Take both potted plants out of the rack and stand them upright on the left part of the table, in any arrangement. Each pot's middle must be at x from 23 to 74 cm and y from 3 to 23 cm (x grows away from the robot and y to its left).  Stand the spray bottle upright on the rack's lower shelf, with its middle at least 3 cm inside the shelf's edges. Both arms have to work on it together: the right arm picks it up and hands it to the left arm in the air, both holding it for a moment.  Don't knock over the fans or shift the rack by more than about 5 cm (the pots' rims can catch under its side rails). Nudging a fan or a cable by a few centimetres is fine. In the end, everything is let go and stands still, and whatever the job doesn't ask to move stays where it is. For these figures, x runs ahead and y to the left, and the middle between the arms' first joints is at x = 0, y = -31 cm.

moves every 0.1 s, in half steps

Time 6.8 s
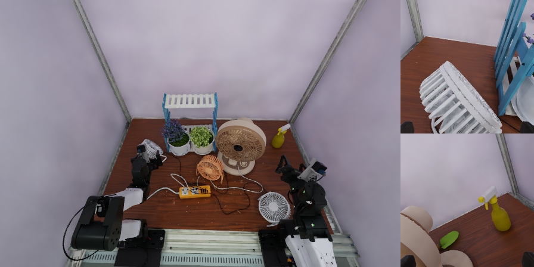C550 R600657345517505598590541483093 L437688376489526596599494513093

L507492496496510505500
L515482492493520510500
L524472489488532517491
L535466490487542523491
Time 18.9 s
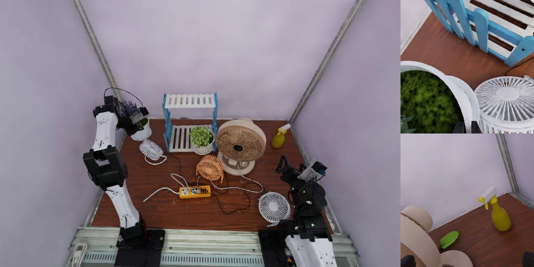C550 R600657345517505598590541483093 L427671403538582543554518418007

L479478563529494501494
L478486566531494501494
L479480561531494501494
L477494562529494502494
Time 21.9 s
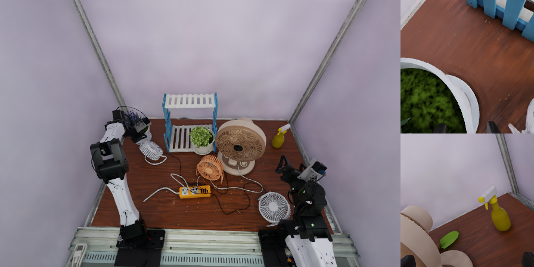C550 R600657345517505598590541483093 L420699416533579551562522424035

L501486502
L501486502
L501486502
L501486502
L499488502
L499488502
L501488502
L502488501
L502488501
L499488502
L499488502
L501488502
L502490501
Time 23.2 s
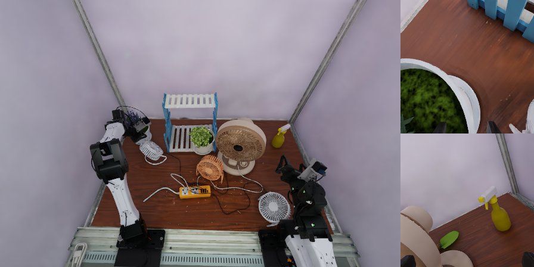C550 R600657345517505598590541483093 L419698416533579551562523425035

L502492501
L500496500
hold
hold
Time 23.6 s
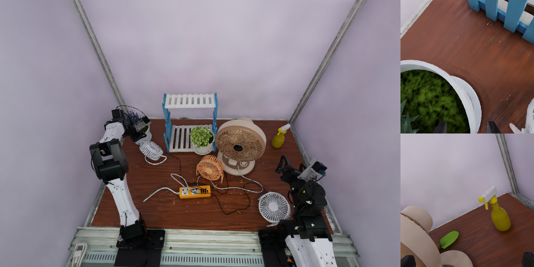C550 R600657345517505598590541483093 L419697416533579552562524425035

hold
L490480484
L480456469
L480452464
L490434465500506500500
L504428468498512499500
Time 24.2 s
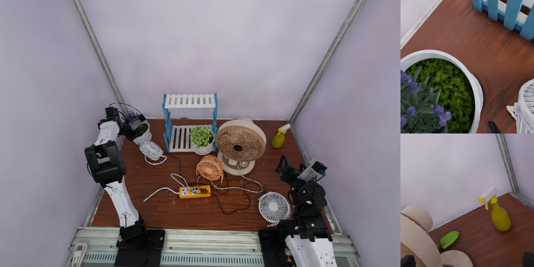C550 R600657345517505598590541483093 L416688413532578554562525426036

L515428471496516499500
R499488523499496498500 L532428472497522497500
R497476543498492493500 L548430473495528496500
R496464560499490491500 L558436474492530498500
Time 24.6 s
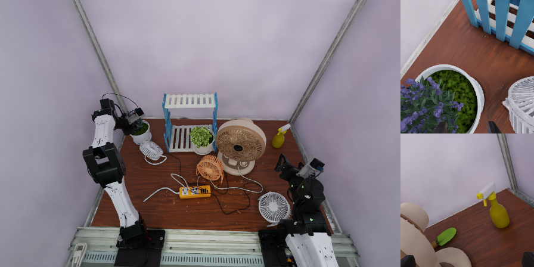C550 R600660350516511598590539481093 L418673412535577554555529422036

R499454571506484487500 L575458467490532497500
R504446576511478485500 L592494459485536495500
R509452580512474483500 L596524452481534494500
R509470574512472481500 L593522449485532495500
